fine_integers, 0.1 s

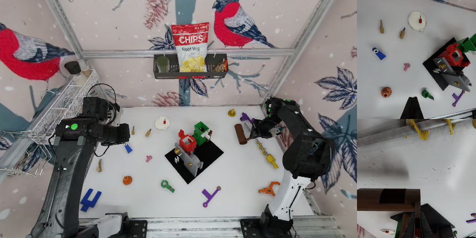R 396 -344 115, 4 25 -97, -100 -1 -4, 8. L 288 270 300, 49 -22 -84, 0 -97 25, 0. Camera -51 62 798, 65 0 -76, -1 -100 -1
39580,-34359,11521,-20792,20585,2269,778,28770,27010,29971,27978,906,7380,0

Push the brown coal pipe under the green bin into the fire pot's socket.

39087,-34243,11907,-20770,20580,2393,0,28788,27007,29947,27975,907,7382,0
